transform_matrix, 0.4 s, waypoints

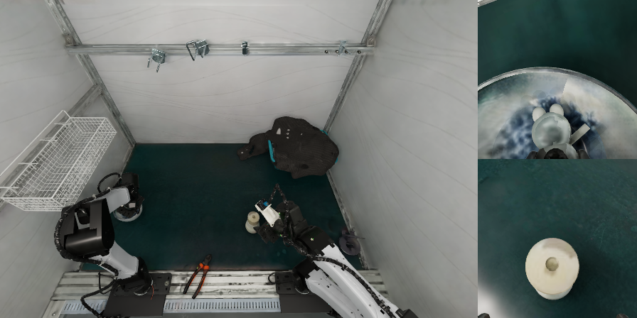R 186 -156 142, 51 49 -71, 69 -72 1, 79. L 295 442 36, 17 45 -88, 94 -33 1, 27. Camera -129 -54 883, 65 -1 -76, -1 -100 0
right matrix: 0.506 0.694 0.513 0.186 0.494 -0.720 0.488 -0.156 0.707 0.006 -0.707 0.142; gripper: 0.079
left matrix: 0.287 0.943 0.170 0.295 0.829 -0.334 0.448 0.442 0.479 0.013 -0.878 0.036; gripper: 0.027

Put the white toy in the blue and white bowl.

right matrix: 0.507 0.693 0.512 0.186 0.494 -0.721 0.487 -0.156 0.707 0.006 -0.708 0.141
left matrix: 0.286 0.945 0.160 0.291 0.838 -0.328 0.436 0.441 0.465 0.009 -0.885 0.033; gripper: 0.000
